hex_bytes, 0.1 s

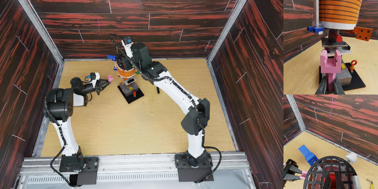R -72 605 579, -51 42 75, 83 0 56, 8. L -192 799 551, 92 0 39, 39 0 -92, 13. Camera 936, 1 86 50, 100 -1 0

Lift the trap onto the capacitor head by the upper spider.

7EB7FE80C804806808FFF800800800800800800FFF
